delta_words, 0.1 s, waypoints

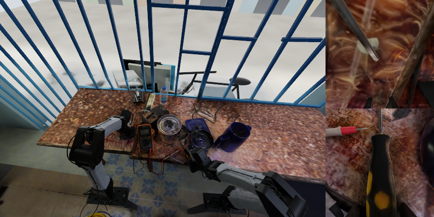R 202 845 283, -20 86 47, 92 0 40, 48. L -194 822 435, 17 98 13, 96 -20 20, 20. Camera 858, 2 76 65, 100 -2 0

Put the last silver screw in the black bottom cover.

R right 2 down 2 near 3 tipaway 0 open 1 L left 1 down 4 away 2 tipaway 0 open 1
